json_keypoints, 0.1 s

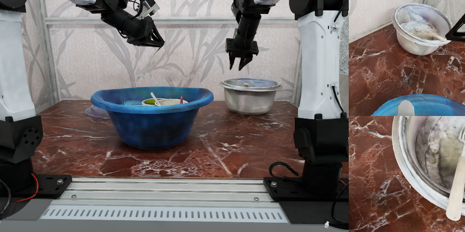R 457 -221 201, 54 7 -84, -1 -100 -10, 29. L 403 41 282, 52 -72 -45, -72 -66 22, 14. Camera -438 -30 303, 95 3 -31, 3 -100 0
{"right": {"points": [392.2, -230.1, 301.3, 457.0, -196.6, 202.9, 456.4, -245.7, 198.2]}, "left": {"points": [340.7, 128.4, 336.3, 391.0, 30.4, 285.9, 415.3, 52.5, 278.5]}}

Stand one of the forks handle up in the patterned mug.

{"right": {"points": [400.6, -237.8, 299.8, 466.3, -213.4, 199.3, 460.5, -262.6, 195.8]}, "left": {"points": [329.0, 103.9, 335.2, 377.4, 1.2, 295.1, 393.6, 12.2, 291.3]}}
